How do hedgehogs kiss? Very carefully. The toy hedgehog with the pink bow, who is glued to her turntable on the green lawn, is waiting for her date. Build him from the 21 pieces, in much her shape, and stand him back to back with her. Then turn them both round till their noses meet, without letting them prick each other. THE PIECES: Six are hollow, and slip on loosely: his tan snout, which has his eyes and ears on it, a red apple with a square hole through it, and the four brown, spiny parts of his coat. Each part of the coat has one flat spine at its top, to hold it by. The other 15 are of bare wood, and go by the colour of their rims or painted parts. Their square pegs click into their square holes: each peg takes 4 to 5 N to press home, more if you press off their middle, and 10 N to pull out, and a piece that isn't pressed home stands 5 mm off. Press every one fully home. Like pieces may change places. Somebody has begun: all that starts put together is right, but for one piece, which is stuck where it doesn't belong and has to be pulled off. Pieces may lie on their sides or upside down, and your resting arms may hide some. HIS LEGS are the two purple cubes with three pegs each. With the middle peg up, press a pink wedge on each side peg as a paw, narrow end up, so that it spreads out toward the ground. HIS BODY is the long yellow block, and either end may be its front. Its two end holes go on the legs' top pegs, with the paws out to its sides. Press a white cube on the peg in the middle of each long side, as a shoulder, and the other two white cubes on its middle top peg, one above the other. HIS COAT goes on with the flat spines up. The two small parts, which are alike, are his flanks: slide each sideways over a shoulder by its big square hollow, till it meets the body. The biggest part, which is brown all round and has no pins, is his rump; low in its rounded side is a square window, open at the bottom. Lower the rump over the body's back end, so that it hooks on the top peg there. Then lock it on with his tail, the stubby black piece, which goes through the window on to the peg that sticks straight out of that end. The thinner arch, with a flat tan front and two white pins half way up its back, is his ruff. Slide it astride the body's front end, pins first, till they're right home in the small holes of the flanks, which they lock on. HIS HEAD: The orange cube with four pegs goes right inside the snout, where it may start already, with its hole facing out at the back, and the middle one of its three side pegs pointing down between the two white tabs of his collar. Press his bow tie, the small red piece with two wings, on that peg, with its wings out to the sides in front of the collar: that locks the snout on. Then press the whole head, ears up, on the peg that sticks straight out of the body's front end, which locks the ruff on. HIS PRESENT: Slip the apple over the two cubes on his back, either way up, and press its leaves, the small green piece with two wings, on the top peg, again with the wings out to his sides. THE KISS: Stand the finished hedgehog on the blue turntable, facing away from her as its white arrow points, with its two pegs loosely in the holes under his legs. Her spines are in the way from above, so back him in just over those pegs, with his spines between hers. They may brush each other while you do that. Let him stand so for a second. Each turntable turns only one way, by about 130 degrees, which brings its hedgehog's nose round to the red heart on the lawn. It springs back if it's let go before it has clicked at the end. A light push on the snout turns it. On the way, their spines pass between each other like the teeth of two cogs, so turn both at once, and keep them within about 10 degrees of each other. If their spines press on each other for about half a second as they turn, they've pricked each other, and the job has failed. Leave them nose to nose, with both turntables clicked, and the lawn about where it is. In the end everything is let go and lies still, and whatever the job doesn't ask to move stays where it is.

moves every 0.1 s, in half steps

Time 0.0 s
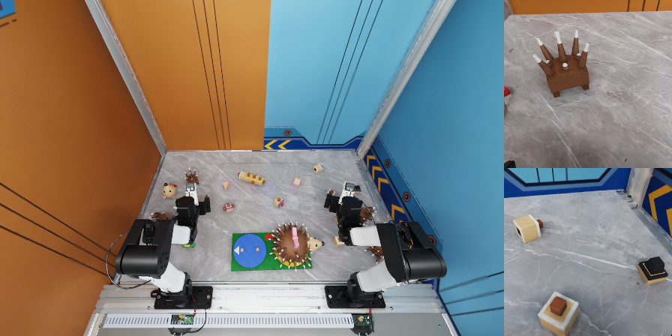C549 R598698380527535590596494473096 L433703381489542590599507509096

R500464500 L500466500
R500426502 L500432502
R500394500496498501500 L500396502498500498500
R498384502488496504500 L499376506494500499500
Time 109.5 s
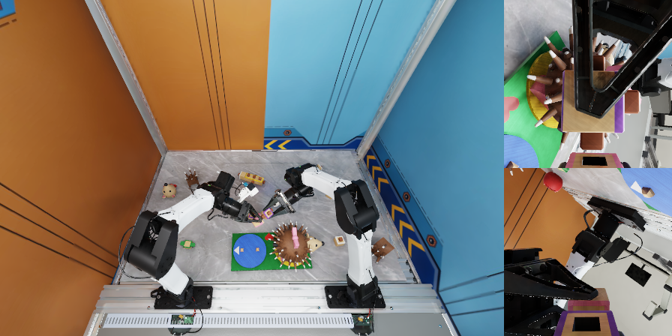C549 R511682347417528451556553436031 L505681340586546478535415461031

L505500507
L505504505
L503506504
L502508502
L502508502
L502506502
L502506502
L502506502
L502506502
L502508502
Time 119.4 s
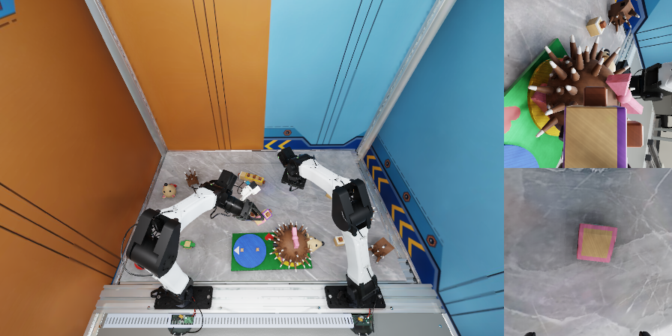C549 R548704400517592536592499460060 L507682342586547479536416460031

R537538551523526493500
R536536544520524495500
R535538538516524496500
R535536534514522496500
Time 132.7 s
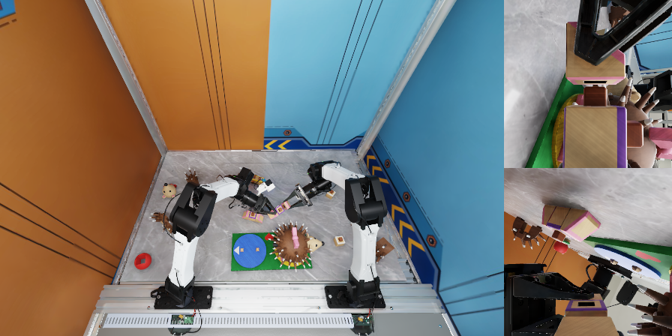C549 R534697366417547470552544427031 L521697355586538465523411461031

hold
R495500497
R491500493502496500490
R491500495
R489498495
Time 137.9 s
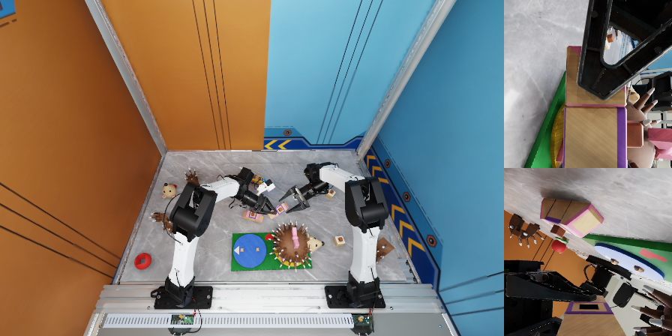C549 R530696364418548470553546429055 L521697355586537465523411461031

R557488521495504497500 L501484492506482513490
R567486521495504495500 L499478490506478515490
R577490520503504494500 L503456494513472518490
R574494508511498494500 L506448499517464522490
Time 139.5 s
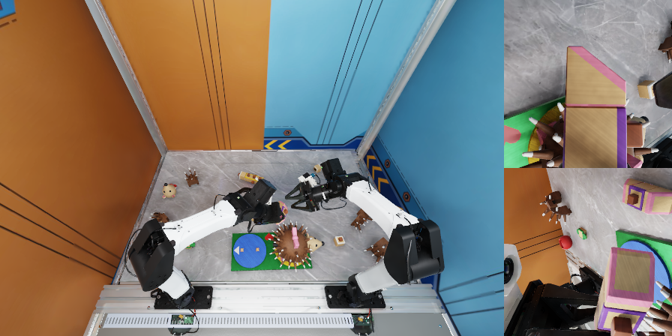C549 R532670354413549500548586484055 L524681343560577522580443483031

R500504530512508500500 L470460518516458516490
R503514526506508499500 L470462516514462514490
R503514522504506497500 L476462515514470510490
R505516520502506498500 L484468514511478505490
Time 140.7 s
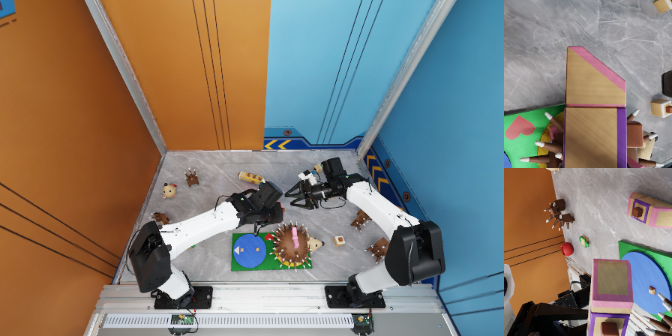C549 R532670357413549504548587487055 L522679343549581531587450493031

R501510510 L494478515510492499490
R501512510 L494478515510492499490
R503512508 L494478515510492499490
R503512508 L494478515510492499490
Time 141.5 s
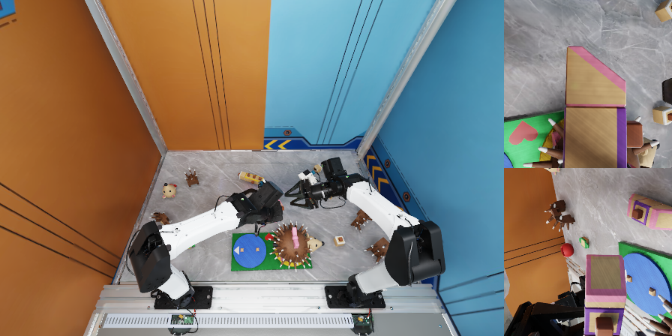C549 R532670357413549504548587487055 L522678345547581535587452494031

R501512506 L498484502
R503512508 L500484502
R503512508 L500484502
R503512508 L500484502
R501512506 L500484502
R503512508 L500484500
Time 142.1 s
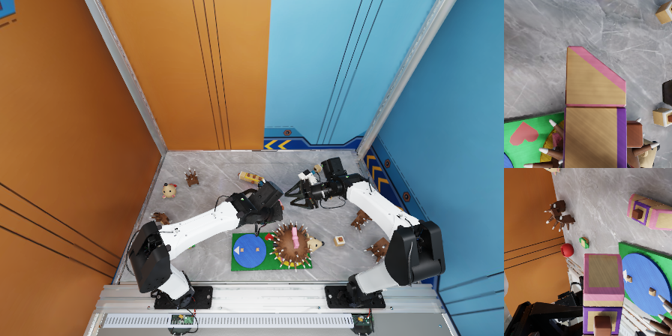C549 R532670357413549504548587487055 L521678345547581536587452495031

R503512508 L500486500
R503512508 L502490502
R501512506 L502496502
R501512506 L502496502
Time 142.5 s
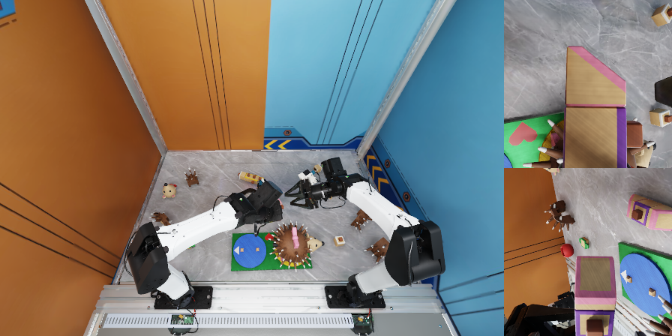C549 R532670357413549504548587487055 L521677345548580537587451494031

R503510506 L502496502
R503510506 L502496502
R503510506
R501510506
R501510504
R501508504
R503508506
R503508506
R501508504
R501508504
R501508504
R485518506
R469526506
R459532508500504500500
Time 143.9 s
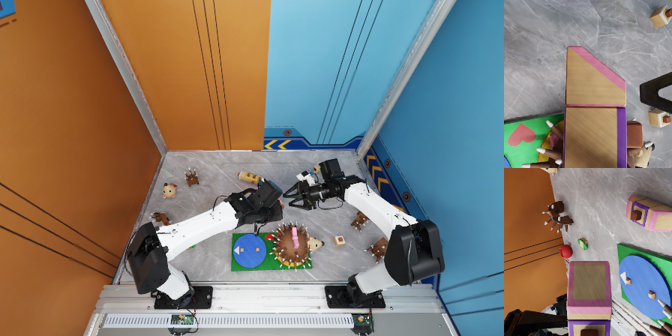C549 R529672357413549504548587486055 L521676345548580537587450494031

R461528511
R472520516504506501500
R476514519504506501500
R480512517
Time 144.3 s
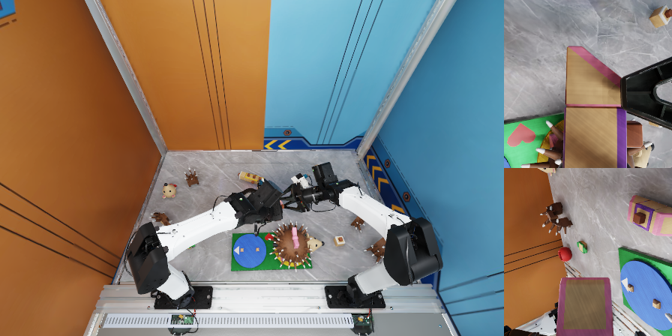C549 R525675357413549505548587486055 L521676345548580537587450494031

R480512515
R482514513
R481514511
R481516511
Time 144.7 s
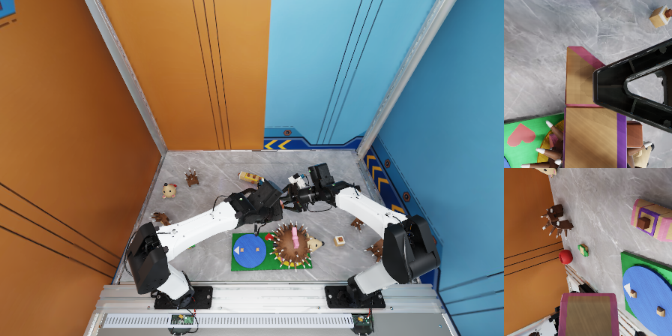C549 R522676358413549505548587486055 L521676345548580537587450494031

R487512510
R493510509
R497508508
R497506506
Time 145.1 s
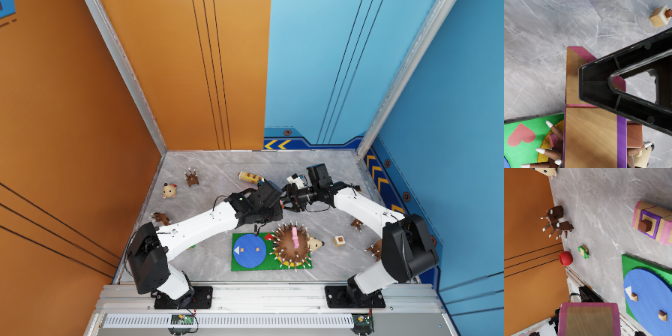C549 R521677358413549506547587486055 L521676345548580537587450494031

R499508504
R499508504
R499508504
R497506505
R497506505
R499506504
R499506504
R499506504
R499506504
R499506504
R499504506
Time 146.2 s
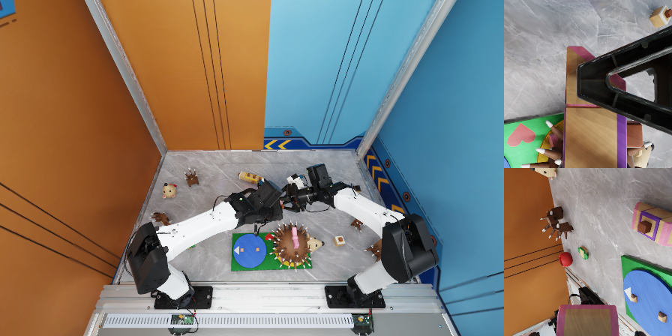C549 R521677358413549506547587486055 L521676345548580537587450494031

R499502506
R499500504
R501498504
R501496504
R501496504
R501496504
R501496504
R501496504
R501496504
R499496504
R498496502
R498496502
R501494504
R501494504
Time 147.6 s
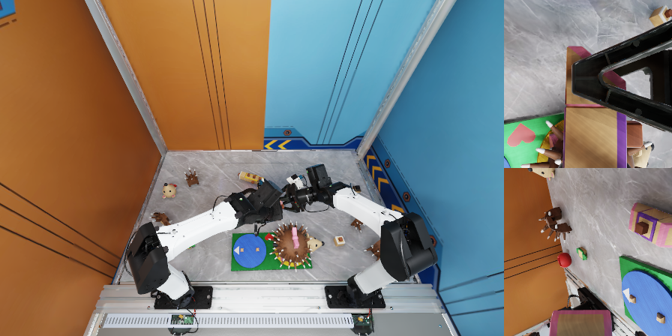C549 R521678358413549506548587485055 L521676345548580537587450494031

R500494502502500500460
R498494502502500500460
R498494502502500500464
R500496502502500500470
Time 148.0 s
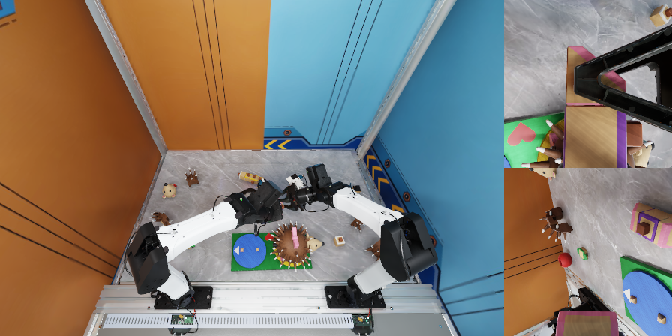C549 R520678359413549506547587486031 L521676345548580537587450494031

R500496502502500500470
R500496502502500500470
R500496502
R500496502
R500496502
R500496502
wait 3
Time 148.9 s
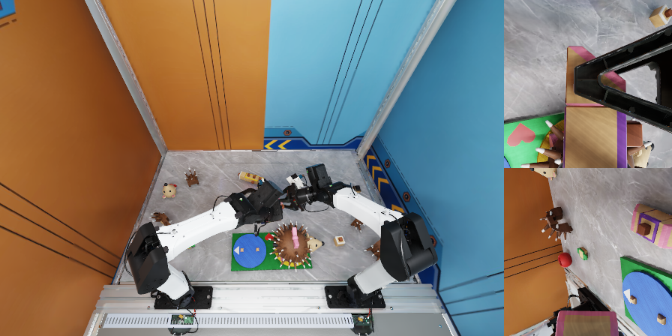C549 R520678359413549506548587486031 L522676345548580537587450494031

hold
L500502498500500500526
L500502498500500500526
L500502498500500500522
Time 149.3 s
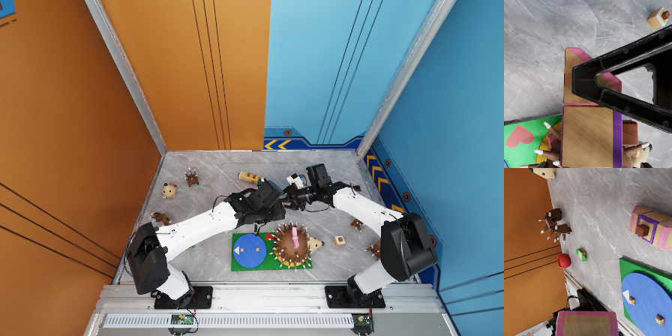C549 R521678359413549507548587486031 L522675345549579538586450494056

L498506498
L497510496
L497510496
R500498498 L488494489
R498500498 L479478481
L464456471
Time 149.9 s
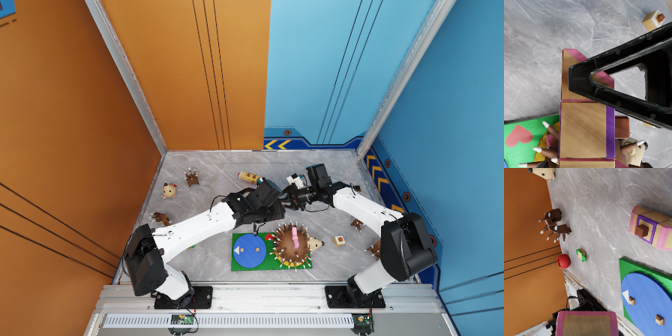C549 R521678359413549507548587486031 L521672345550578539585448493056

L452444462
L461464467497500506500
R500480498505488493490 L459490463495500509500
R499462496512476486490 L454514460494498513500
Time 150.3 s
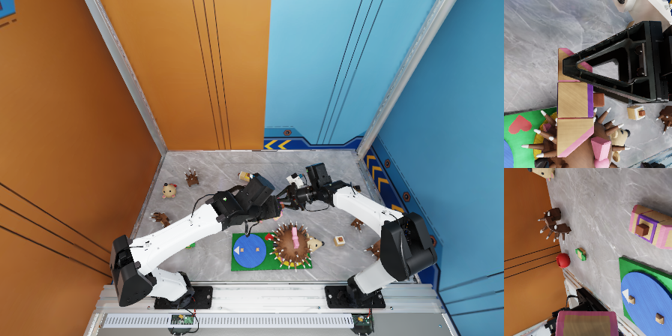C549 R521677359414550506549586486031 L517662342553574541583445492056

R503452506519466479490 L461526467492498513500
R509462505519460473490 L470534474492498513500
R515496510514458466490 L482540484492500513500
R522522515511458462490 L486546488490500515500
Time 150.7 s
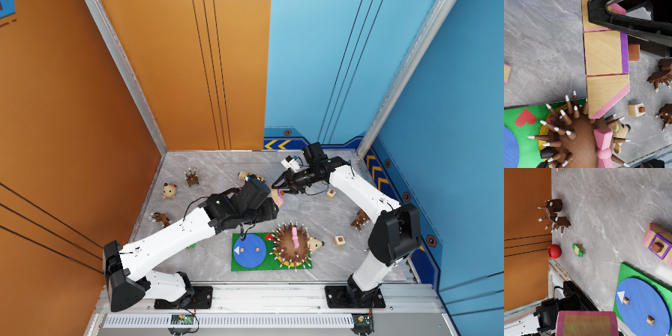C549 R518665366418558499557581511031 L514660339552574543583445492056

R526536517511458462490 L486544488490500514500
R529536518511456462490 L488542489492500513500
R530546512511456464490 L488540489492500513500
R529558504513456464490 L488540489492500513500
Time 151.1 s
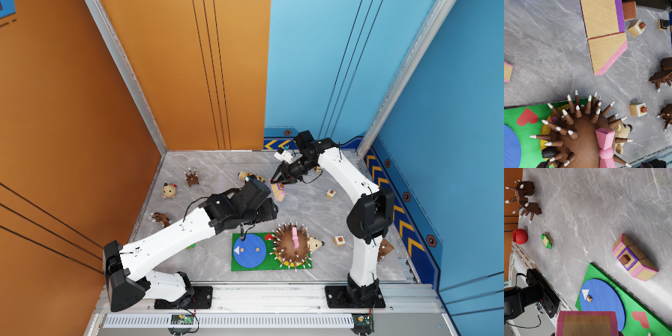C549 R519668374429570491565570531031 L513660339552574543584446493056

R529576488511456462490 L488540489492502513500
R526580484511456462490 L490540489491502511500
R520580483513456464490 L490540489491502511500
R516578482516454466490 L490540489491502511500
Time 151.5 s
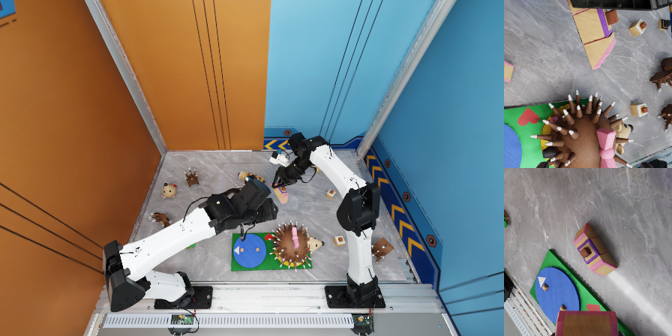C549 R521678375443581486567555550031 L513660339551574543584446493056

R516576484516456466490 L490538489491502511500
R517576490518456465490 L490538489491502511500
R517576492518456465490 L493532491491502509500
R517576492518456465490 L493528491493502509500
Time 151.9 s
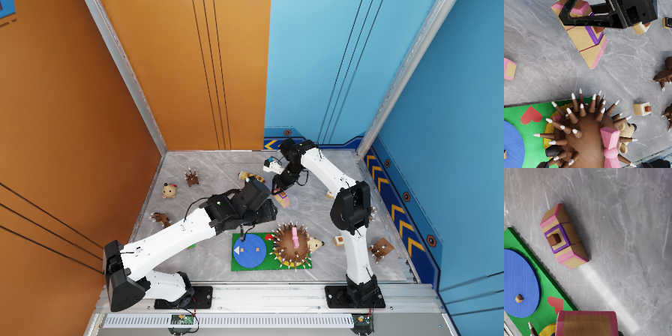C549 R522687375459590485562539568031 L513661338551575542584447493056

R517576494519456465490 L493528491493502509500
R517578494519456465490 L493528491493502509500
R519584491518456465490 L493528493493502509500
R519590491515458464490 L495528493493502509500
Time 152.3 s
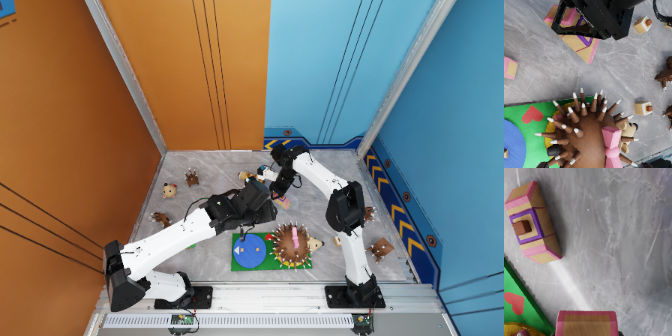C549 R522695375474596491550522584031 L512662338550576542585448493056

R521592493515458464490 L495526493493502507500
R522590495517458463490 L497522494495502507500
R522566495510468472490 L497522494495502507500
R520560497510472472490 L497522494495502507500
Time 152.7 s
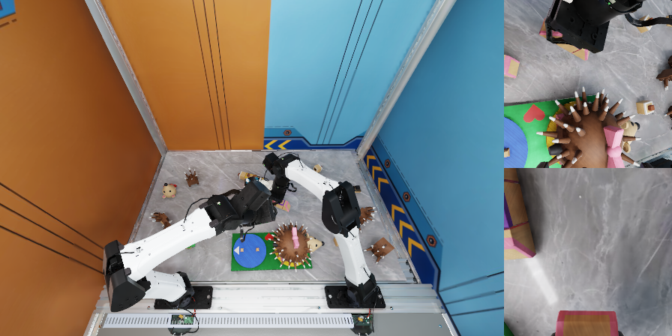C549 R522704375487599497536508593031 L512662338550576542585448494056

R520556497509474475490 L497520494495502507500
R521560491506474473490 L497522494495502507500
R520554485503480477490 L497520494495502507500
R518550485500486482490 L497520494495502507500
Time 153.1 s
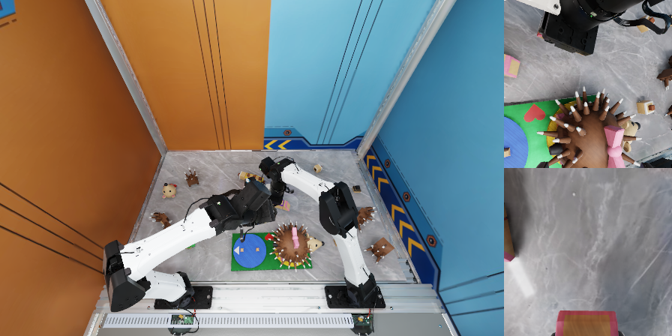C549 R522709375495600502527499596031 L512662338550576541585448494056

R520544487496492486490 L497520494495502507500
R519542489494496489490 L499520496495502505500
R518544485492496489490 L499520496495502505500
R520548481490496489490 L499518496495500505500
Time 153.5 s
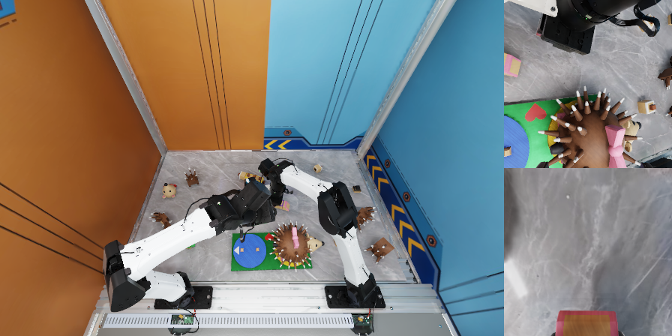C549 R522711377495600504526497597031 L512663338549577541585448494056

R521548479490496489490 L499518496495502505500
R520542481490498489490 L499518496495502505500
R520534481492498489490 L499518496497502505500
R520530481492498489490 L501518496497502505500
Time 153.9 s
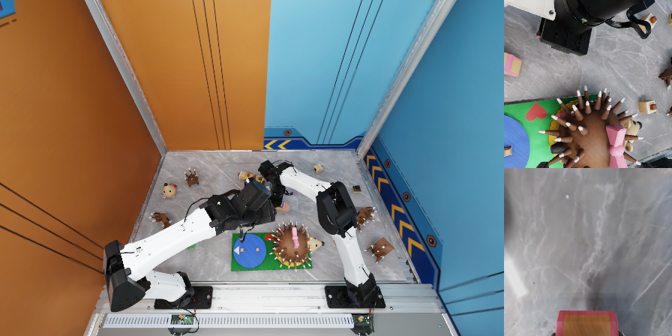C549 R522714376495600504525497597031 L512663338549577541586449494056

R520526481490498489490 L501516496497502505500
R519526479490498489490 L502514498
R519524479490498489490 L502514498
R519524479490498489490 L502514498
R519524479490498489490 L502514498
R519524479490498489490 L502514498
R519524479490498489490 L502514498
R519524479490498489490 L502512498
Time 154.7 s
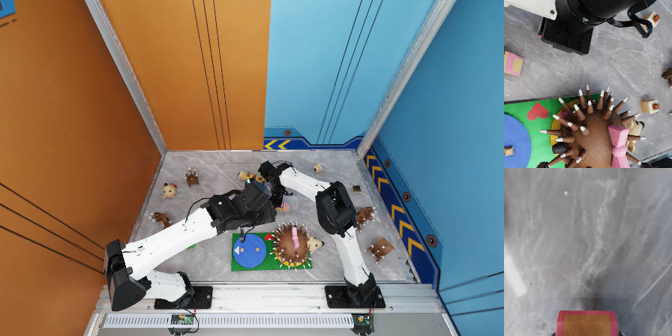C549 R523715376497600503525497597031 L512664338548578540586450494056

R516518482491498491490 L499508496
R510510486495498495490 L499504496
R507502491
R505500493
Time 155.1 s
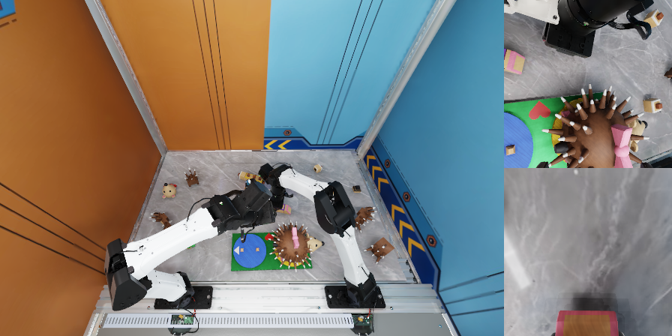C549 R524718375500600501524499597031 L512665338548578540587450494056

R501498496
R502496498
R502496498
R502496498
R502496498
R502496498
R500496498
R500496498
R500494498
R500494498
R500500498
R498506498
R498508498
